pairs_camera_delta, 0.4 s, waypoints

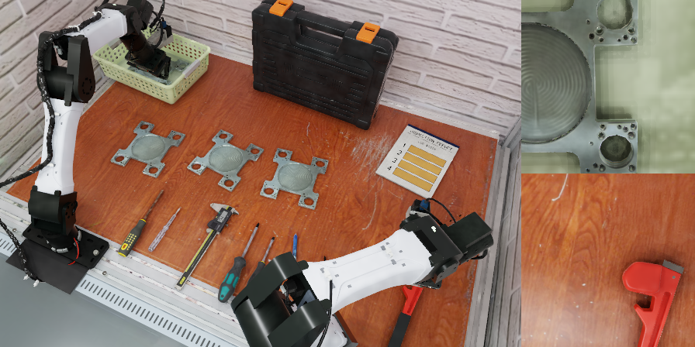R 273 175 819, 10 22 97, 97 20 -15, 55. L -306 -298 1250, 16 33 93, 87 41 -29, 65. Camera 882, 0 -60 -80

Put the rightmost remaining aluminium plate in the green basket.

R: position x=+0 y=+0 z=+0 rotation rx=+0.0 ry=+0.0 rz=+0.1 grip=+1 | L: position x=-2 y=-31 z=-67 rotation rx=+2.3 ry=+1.5 rz=-1.1 grip=+1
